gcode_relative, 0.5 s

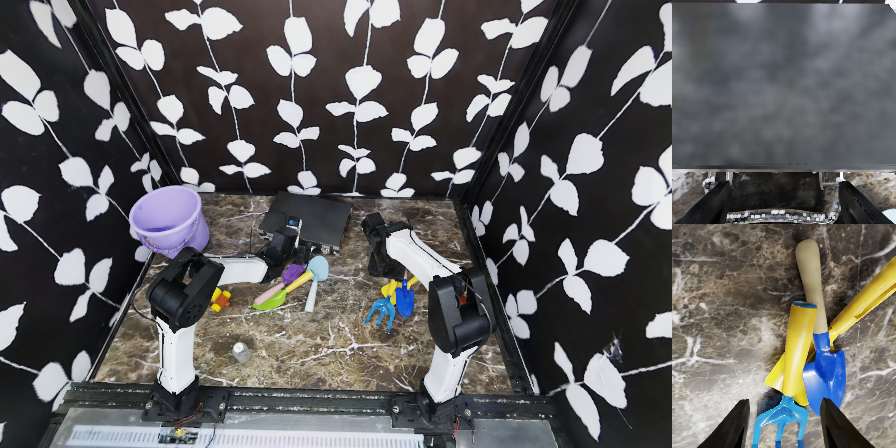R 338 -220 89, 16 -22 -96, -31 -94 16, 51. L 471 73 47, 77 -19 -61, -23 -97 1, 78. Camera -124 -55 875, 64 0 -77, 2 -100 2

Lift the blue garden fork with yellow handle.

T1 G91 G1 X-0.3 Y-0.2 Z-0.1 A0.4 B0.3 C-1.4 S50.5
T2 G91 G1 X-22.7 Y8.1 Z47.7 A0.3 B0.0 C0.1 S79.1
